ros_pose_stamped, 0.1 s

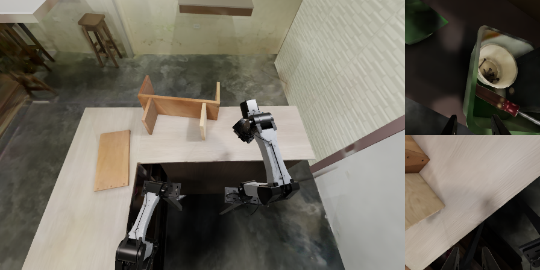R 244 -160 596, 32 9 -94, -61 -74 -28, 25. L -325 377 106, -19 71 -67, 81 50 30, 36. Camera -170 6 1317, 48 2 -88, 7 -100 2
right_pose: {position: {x: 0.2439, y: -0.1596, z: 0.5964}, orientation: {x: -0.924, y: 0.345, z: -0.133, w: 0.100}}
right_gripper: {position: 0.0248}
left_pose: {position: {x: -0.3246, y: 0.3772, z: 0.1061}, orientation: {x: -0.392, y: -0.826, z: -0.306, w: 0.263}}
left_gripper: {position: 0.0356}

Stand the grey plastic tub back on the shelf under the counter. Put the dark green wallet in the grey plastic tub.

finished: true
